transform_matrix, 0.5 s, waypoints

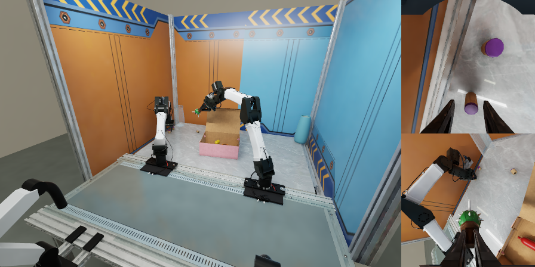R 334 162 288, 17 81 -57, 47 -57 -67, 14. L 463 517 27, 17 6 -98, 33 -94 0, 45. Camera -828 -270 634, 86 33 -39, 36 -93 0
right matrix: 0.864 0.473 0.173 0.334 0.151 -0.572 0.806 0.162 0.480 -0.670 -0.566 0.288; gripper: 0.014
left matrix: 0.929 0.332 0.166 0.463 0.327 -0.943 0.055 0.517 0.174 0.003 -0.985 0.027; gripper: 0.045

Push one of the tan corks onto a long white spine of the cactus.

right matrix: 0.863 0.475 0.173 0.334 0.151 -0.569 0.808 0.162 0.482 -0.671 -0.563 0.290; gripper: 0.000
left matrix: 0.929 0.330 0.164 0.464 0.326 -0.944 0.054 0.515 0.173 0.003 -0.985 0.017; gripper: 0.044
